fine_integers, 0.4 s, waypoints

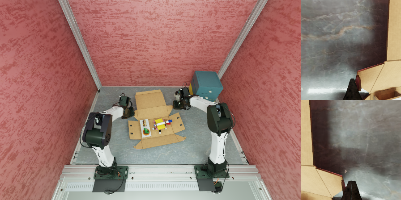R 469 -134 47, 36 32 -88, 17 -95 -28, 0. L 397 222 46, 43 -17 -89, 16 -95 26, 0. Camera -130 85 869, 64 -2 -77, -1 -100 2
46867,-13439,4742,-27728,-1666,-5548,0,39737,22218,4605,28307,3202,6149,0

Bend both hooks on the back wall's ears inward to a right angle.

46567,-11670,6395,-27570,-1908,-5745,0,40701,20884,6302,27975,3153,6712,0
